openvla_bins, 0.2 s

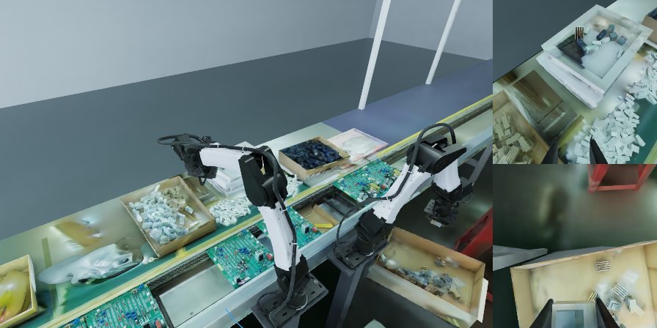R 780 235 1186, 32 60 74, 68 40 -62, 36. L -144 26 1092, 11 13 98, 99 9 -13, 27. Camera 824, 0 -83 -56

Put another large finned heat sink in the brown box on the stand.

134 167 144 128 133 131 82 128 128 128 128 128 128 75
